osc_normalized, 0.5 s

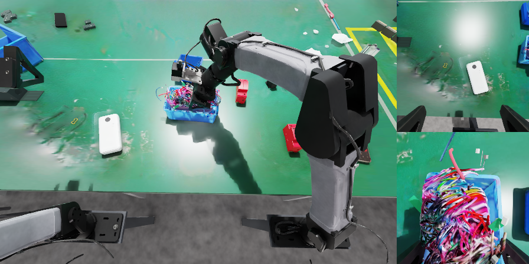R 404 22 73, 4 55 -83, 100 -7 0, 92. L 271 362 302, 46 2 -89, 1 -100 -2, 92. Camera 33 -9 561, 43 1 -90, 2 -100 -1

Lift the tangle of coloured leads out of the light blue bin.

[-0.004, 0.002, -0.002, 0.000, 0.000, 0.000, -1.00, 0.000, 0.000, 0.000, 0.000, 0.000, 0.000, -1.00]
